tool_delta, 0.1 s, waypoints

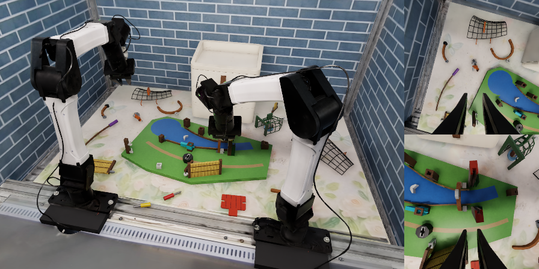R 82 587 737, 13 90 42, 99 -8 -13, 17. L -287 490 947, 0 91 41, 100 -3 6, 27. Camera 704, 0 62 79, 100 0 0

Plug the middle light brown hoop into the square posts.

R518500473503501498499 L520512515505504490499
